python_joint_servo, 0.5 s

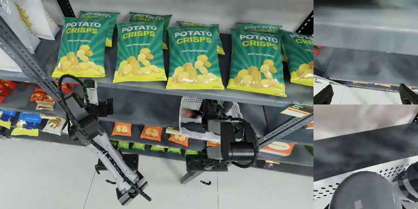R joints 1 77 16 28 21 12, 328 -287 79, 79 -35 -50, -40 -92 1, 57. L joints 41 40 66 -68 34 25, 191 271 322, 84 -2 -55, -1 -100 2, 93. Camera -182 32 928, 50 0 -86, 1 -100 0
right.servo_j([0.014, 1.346, 0.284, 0.494, 0.371, 0.213])
right.gripper.move(0.057)
left.servo_j([0.716, 0.704, 1.156, -1.181, 0.601, 0.437])
left.gripper.move(0.093)

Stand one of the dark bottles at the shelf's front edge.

right.servo_j([0.110, 1.132, 0.312, 0.318, 0.413, 0.220])
right.gripper.move(0.039)
